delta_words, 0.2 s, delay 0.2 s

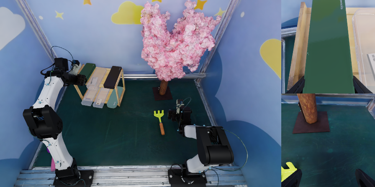R 255 810 511, 4 54 84, 100 -5 -1, 92. L -390 650 647, 11 75 65, 99 -1 -16, 69. Camera 885, 0 77 63, 100 -1 0

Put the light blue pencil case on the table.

R right 0 L left 2 away 5 tipaway 1 tipleft 1 open 13
